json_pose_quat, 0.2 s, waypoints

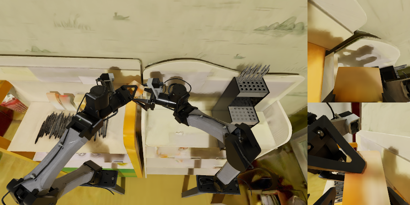R 314 111 329, 18 98 7, 98 -18 0, 73. L 311 135 354, 80 -53 -26, -13 -59 80, 52. Camera -106 34 910, 54 0 -84, 5 -100 2
{"right": {"position": [0.314, 0.111, 0.329], "rotation": [0.468, -0.526, -0.436, -0.560], "gripper": 0.073}, "left": {"position": [0.311, 0.135, 0.354], "rotation": [0.427, 0.780, 0.154, 0.431], "gripper": 0.052}}

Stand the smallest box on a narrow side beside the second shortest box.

{"right": {"position": [0.303, 0.086, 0.325], "rotation": [0.470, -0.529, -0.439, -0.554], "gripper": 0.074}, "left": {"position": [0.309, 0.158, 0.343], "rotation": [0.389, 0.785, 0.124, 0.466], "gripper": 0.011}}
